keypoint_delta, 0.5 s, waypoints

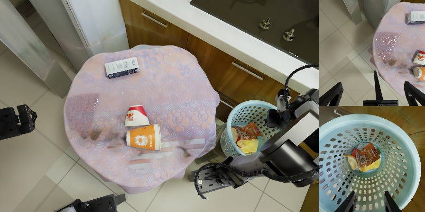R 446 791 214, 10 99 13, 98 -7 -19, 42. L -367 506 144, -11 89 43, 97 0 25, 93. Camera 806, 0 94 34, 100 0 0

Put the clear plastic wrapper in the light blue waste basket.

R436375506484502447487505516 L500500500
